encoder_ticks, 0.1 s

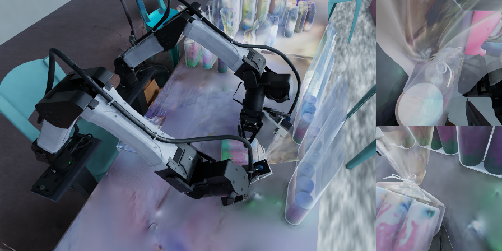R joints 2 130 83 -3 -35 -13, 533 -86 18, 51 59 -62, 55 -78 -29, 0. L joints -5 146 116 -45 61 -22, 506 10 42, 5 -88 -48, 12 -47 88, 68. Camera 540 -419 606, -29 60 -75, 93 36 -8
2067,3528,2990,2011,1653,1905,0,1993,3704,3364,1532,2745,1796,68

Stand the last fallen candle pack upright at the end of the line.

2088,3518,2963,2010,1596,1905,0,1973,3688,3359,1572,2832,1782,68
